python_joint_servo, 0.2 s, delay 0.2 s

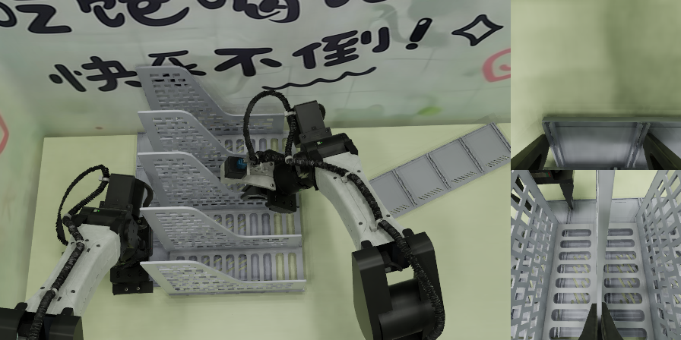R joints 13 117 87 -48 -43 -71, 386 -24 85, -1 70 -71, 100 -2 -3, 3. L joints -9 100 59 -48 3 -99, 287 175 15, 0 -5 -100, 100 0 0, 87. Camera 56 -22 1050, 36 -2 -93, -5 -100 0
right.servo_j([0.223, 2.047, 1.521, -0.846, -0.751, -1.237])
right.gripper.move(0.003)
left.servo_j([-0.158, 1.748, 1.025, -0.837, 0.052, -1.733])
left.gripper.move(0.087)

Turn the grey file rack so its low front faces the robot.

right.servo_j([0.223, 2.036, 1.532, -0.851, -0.765, -1.233])
right.gripper.move(0.000)
left.servo_j([-0.157, 1.743, 1.014, -0.831, 0.061, -1.732])
left.gripper.move(0.070)
